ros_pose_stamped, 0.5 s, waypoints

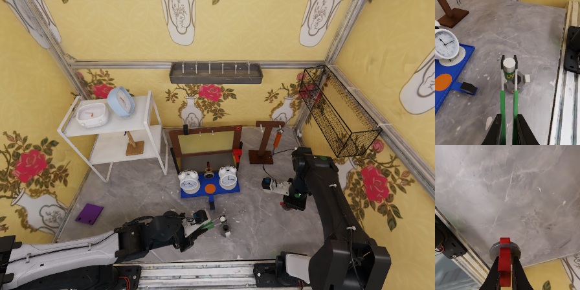R 203 -338 147, -3 0 -100, 91 -42 -3, 11. L 131 -21 126, 31 -74 -59, -93 -36 -4, 18. Camera -63 -63 801, 65 -2 -76, -2 -100 1
right_pose: {position: {x: 0.2030, y: -0.3378, z: 0.1471}, orientation: {x: -0.843, y: -0.538, z: 0.012, w: 0.008}}
right_gripper: {position: 0.0109}
left_pose: {position: {x: 0.1309, y: -0.0212, z: 0.1260}, orientation: {x: 0.732, y: -0.510, z: 0.382, w: 0.242}}
left_gripper: {position: 0.0176}

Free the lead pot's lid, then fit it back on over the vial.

right_pose: {position: {x: 0.2030, y: -0.3381, z: 0.1471}, orientation: {x: -0.843, y: -0.538, z: 0.012, w: 0.007}}
right_gripper: {position: 0.0000}
left_pose: {position: {x: 0.1252, y: -0.0294, z: 0.1077}, orientation: {x: 0.722, y: -0.520, z: 0.381, w: 0.253}}
left_gripper: {position: 0.0110}
